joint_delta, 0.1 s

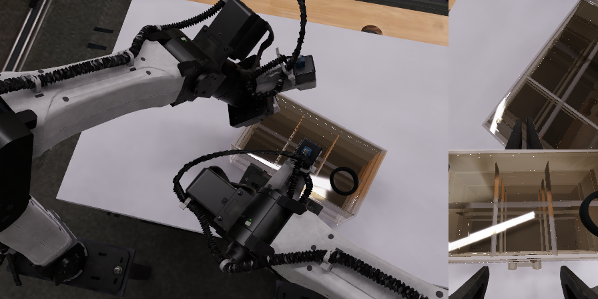R joints 63 73 39 -53 39 84, 180 -106 93, 58 -24 -78, -37 -93 1, 77. L joints -35 99 67 -25 22 32, 313 -63 119, 19 -60 -78, -96 -30 -1, 5. Camera 14 -40 709, 33 7 -94, 20 -98 0

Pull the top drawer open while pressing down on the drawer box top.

R503500501502492497501 L503504498473488499501
